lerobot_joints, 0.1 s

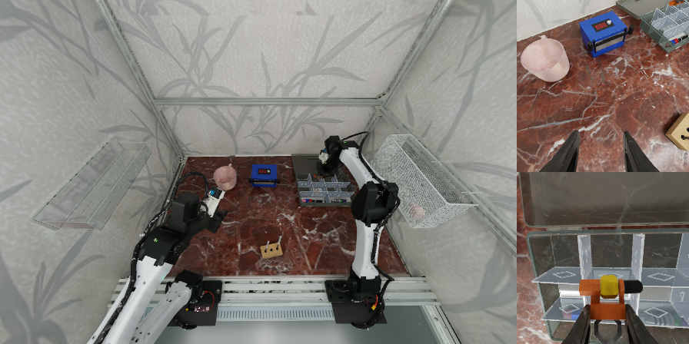R joints 3 131 125 -73 -3 5, 485 -269 112, 18 8 -98, -2 -100 -8, 29. L joints -16 45 48 -44 11 10, 238 201 224, 66 -39 -64, -51 -86 -1, 39. Camera -45 55 798, 63 1 -77, 0 -100 -1
{"right_j1.pos": 3.1, "right_j2.pos": 130.7, "right_j3.pos": 124.6, "right_j4.pos": -73.3, "right_j5.pos": -3.5, "right_j6.pos": 5.2, "right_grip.pos": 31, "left_j1.pos": -16.2, "left_j2.pos": 44.6, "left_j3.pos": 48.5, "left_j4.pos": -43.8, "left_j5.pos": 11.2, "left_j6.pos": 10.1, "left_grip.pos": 42}

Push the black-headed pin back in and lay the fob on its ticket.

{"right_j1.pos": 3.2, "right_j2.pos": 131.4, "right_j3.pos": 124.9, "right_j4.pos": -81.1, "right_j5.pos": -3.8, "right_j6.pos": 5.3, "right_grip.pos": 0, "left_j1.pos": -16.3, "left_j2.pos": 44.7, "left_j3.pos": 48.6, "left_j4.pos": -44.0, "left_j5.pos": 11.1, "left_j6.pos": 9.8, "left_grip.pos": 43}
